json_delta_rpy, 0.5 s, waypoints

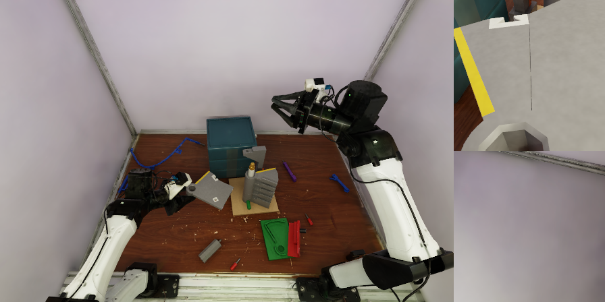R 351 -90 525, 52 85 -5, 15 -15 -98, 20. L 256 175 201, 46 -73 -50, -86 -50 -7, 43. Camera -110 35 874, 64 1 -77, 2 -100 0

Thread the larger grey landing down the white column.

{"right": {"position": {"x": 0.0, "y": 0.4, "z": 1.1}, "rotation": {"roll": 0.2, "pitch": -0.3, "yaw": 0.0}}, "left": {"position": {"x": -1.1, "y": -45.6, "z": 73.3}, "rotation": {"roll": -4.0, "pitch": -0.9, "yaw": -12.7}, "grip": 0.00}}
